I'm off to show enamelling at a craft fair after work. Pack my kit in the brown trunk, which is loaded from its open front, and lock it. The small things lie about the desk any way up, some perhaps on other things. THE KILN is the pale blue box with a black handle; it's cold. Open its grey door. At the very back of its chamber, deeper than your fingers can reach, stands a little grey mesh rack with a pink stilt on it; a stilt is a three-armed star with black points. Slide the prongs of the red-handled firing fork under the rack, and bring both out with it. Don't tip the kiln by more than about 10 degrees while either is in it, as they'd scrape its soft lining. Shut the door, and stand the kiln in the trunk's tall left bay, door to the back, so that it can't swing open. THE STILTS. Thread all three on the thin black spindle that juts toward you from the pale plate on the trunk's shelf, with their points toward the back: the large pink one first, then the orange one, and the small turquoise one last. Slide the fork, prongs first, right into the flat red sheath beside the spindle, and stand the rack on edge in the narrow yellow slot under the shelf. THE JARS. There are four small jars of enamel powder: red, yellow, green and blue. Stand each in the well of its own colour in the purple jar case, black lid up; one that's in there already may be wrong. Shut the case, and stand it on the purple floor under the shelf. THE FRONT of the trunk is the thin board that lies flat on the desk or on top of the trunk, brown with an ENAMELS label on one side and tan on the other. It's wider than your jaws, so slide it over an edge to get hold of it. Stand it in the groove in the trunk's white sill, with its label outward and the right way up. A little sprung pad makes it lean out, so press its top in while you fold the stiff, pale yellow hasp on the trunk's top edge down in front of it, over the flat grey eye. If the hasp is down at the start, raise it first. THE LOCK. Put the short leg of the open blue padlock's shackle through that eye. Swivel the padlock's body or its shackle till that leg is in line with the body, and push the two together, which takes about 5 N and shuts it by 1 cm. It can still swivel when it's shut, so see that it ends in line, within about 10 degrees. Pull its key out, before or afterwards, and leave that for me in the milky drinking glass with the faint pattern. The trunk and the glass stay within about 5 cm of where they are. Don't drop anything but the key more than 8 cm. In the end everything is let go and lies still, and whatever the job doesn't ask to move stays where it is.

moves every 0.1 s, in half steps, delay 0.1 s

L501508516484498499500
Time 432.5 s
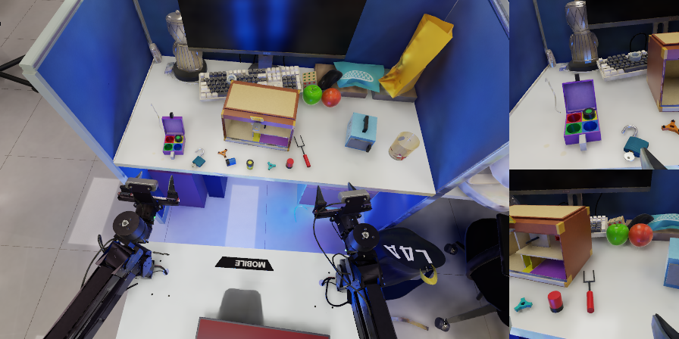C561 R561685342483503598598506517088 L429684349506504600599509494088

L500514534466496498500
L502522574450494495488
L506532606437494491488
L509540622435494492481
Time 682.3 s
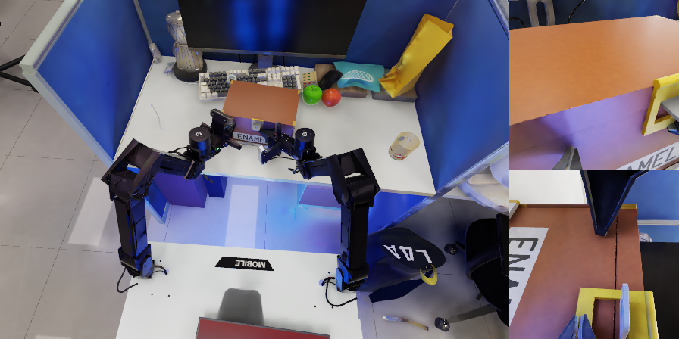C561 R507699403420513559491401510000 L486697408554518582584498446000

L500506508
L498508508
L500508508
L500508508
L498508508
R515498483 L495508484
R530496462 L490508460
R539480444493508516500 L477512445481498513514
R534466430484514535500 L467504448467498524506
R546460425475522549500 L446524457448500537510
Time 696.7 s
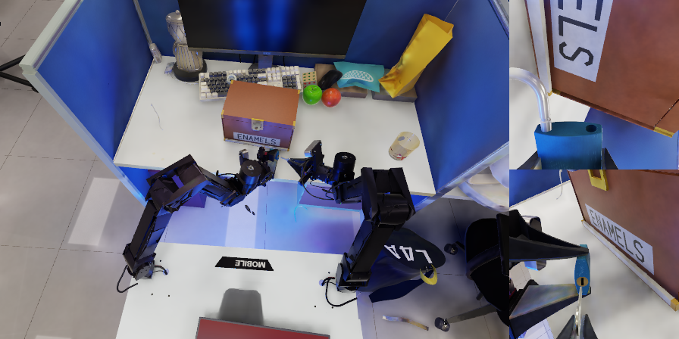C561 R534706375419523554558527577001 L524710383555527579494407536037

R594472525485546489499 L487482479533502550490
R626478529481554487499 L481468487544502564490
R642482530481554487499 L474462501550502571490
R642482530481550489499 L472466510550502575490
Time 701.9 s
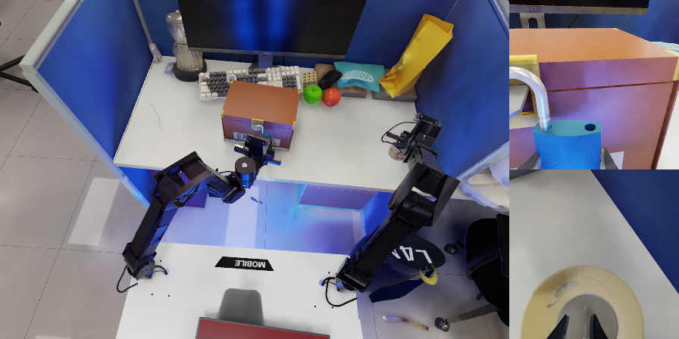C561 R642703397540563567585502447011 L514701396536503593593497464037

hold
hold
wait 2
R498472500 L498502496
R498446498 L496502492
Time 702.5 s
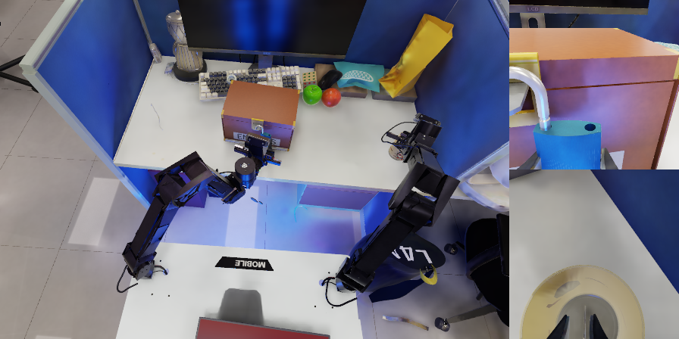C561 R642703397540563566585502447011 L513702396536502593593497464037

R442434499493490518500 L491500486
R386440502486482533500 L487496485
R344462501482478539500 L483490487
R337476495482482539500 L481486489
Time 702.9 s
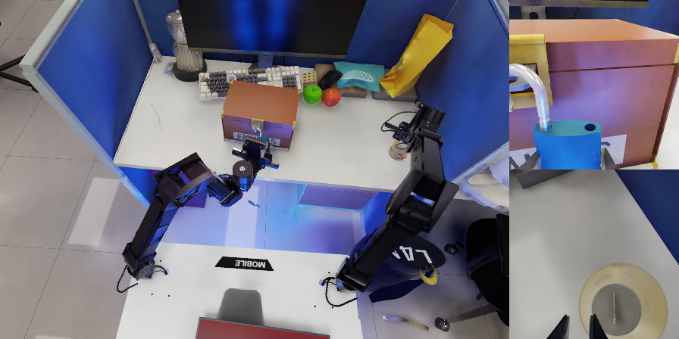C561 R626691399525571566588511455011 L511704393537504593593497463037

R343480493482486535500 L478486495
R345476494484488533500 L478488497
R343476495486488531500 L476488503
R343476495486488531500 L476488507
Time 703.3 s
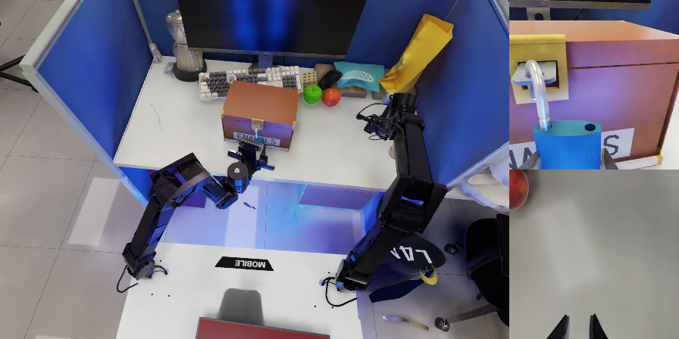C561 R596687399504581559589524461011 L507703392537504593593497463037

R347476494486488531500 L479488511
R347478494486488531500 L481490513
R347486494484488531495 L485490517
R345486492484488531495 L487490519
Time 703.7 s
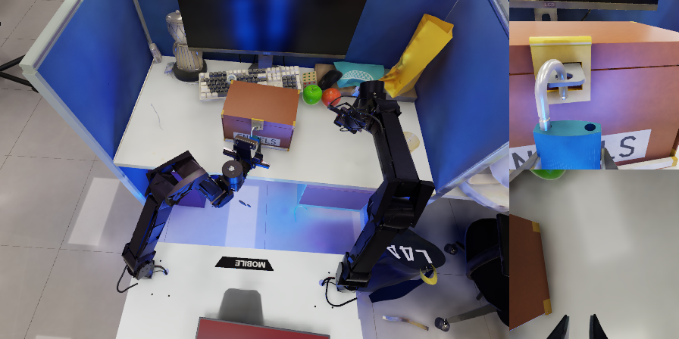C561 R566682400484583553587538467008 L503703395536503593593497464037

R347484492484488531500 L491490523
R347484494484488531500 L495490524
R347486494484488531500 L501494524
R347488492484486531500 L505500522
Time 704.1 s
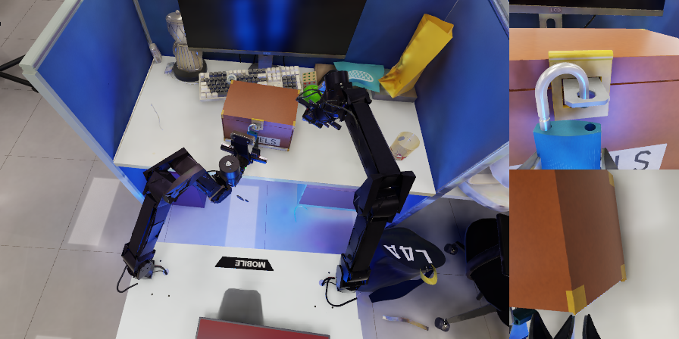C561 R536679400464582544581551471004 L502701399536501593593496464037

R347490492482484533495 L507504518
R347492492480484535495 L507504512
R383500490480486533500 L504504506
R419506488482486529500 L502504502
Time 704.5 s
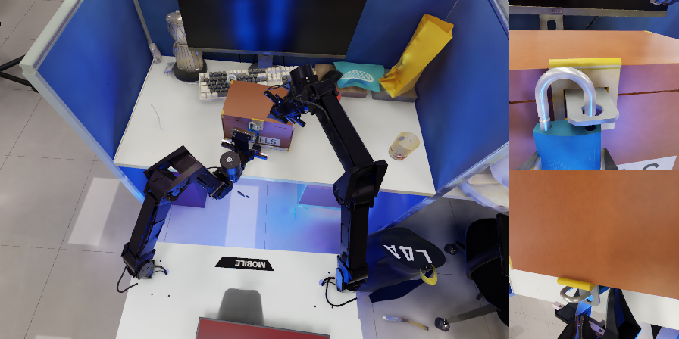C561 R508678400443576531572564474000 L502701402536502593593496464037

R466502494489492517500 L502504502
R486498495496496508500 L504504502
R496492494 L504502502
R498490494 L502504502
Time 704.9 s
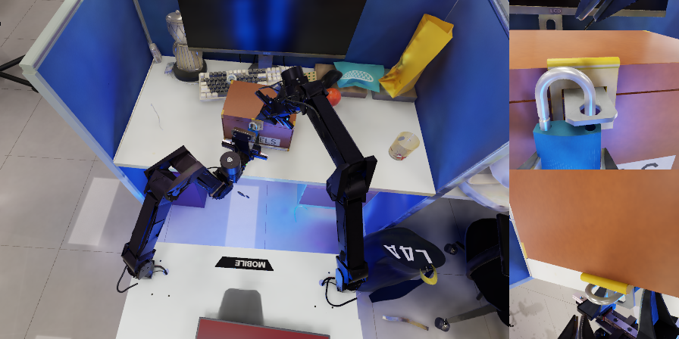C561 R504680401438574526568567472000 L503701402536502593593496464037

R498488492
R498488492
R498490494
R498496498
